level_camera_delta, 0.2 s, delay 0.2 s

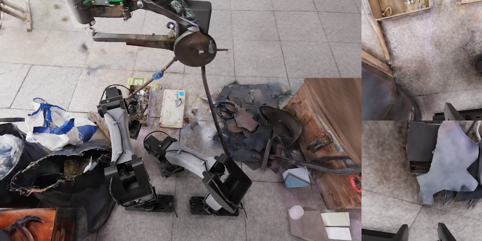R -20 909 228, 10 99 -3, 93 -8 36, 36. L -203 801 355, 0 100 7, 97 2 -23, 59. Camera 965, 1 89 46, 100 -1 0

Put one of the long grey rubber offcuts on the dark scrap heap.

R500536513507502499498 L500501501500500500501
